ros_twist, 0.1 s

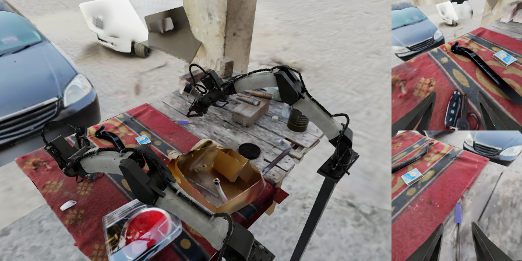R 620 -70 70, 60 45 -66, 59 -81 -2, 49. L 655 416 84, 72 -51 -47, -60 -79 -6, 72. Camera -166 640 758, 58 -55 -60, -69 -73 0

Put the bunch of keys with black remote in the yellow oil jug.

right_twist: {linear: {x: 0.020, y: 0.021, z: -0.028}, angular: {x: -0.01, y: -0.05, z: -0.01}}
right_gripper: {position: 0.048}
left_twist: {linear: {x: 0.000, y: -0.006, z: -0.006}, angular: {x: 0.03, y: 0.02, z: 0.00}}
left_gripper: {position: 0.073}
